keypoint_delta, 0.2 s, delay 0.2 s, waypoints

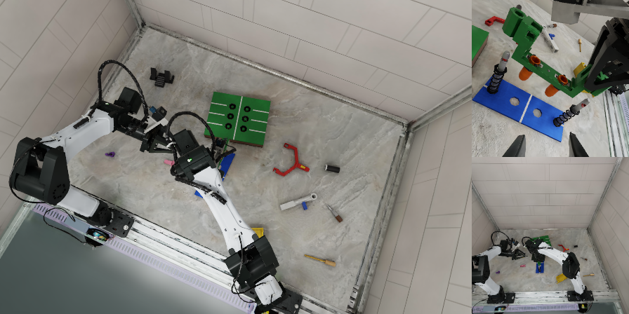R -90 861 158, -1 100 2, -90 -1 43, 26. L -191 850 263, 89 30 -33, -16 -49 -86, 33. Camera 1012, 0 97 26, 100 0 0

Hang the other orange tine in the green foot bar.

R495520504477499497524501474 L500501499500499501500499501
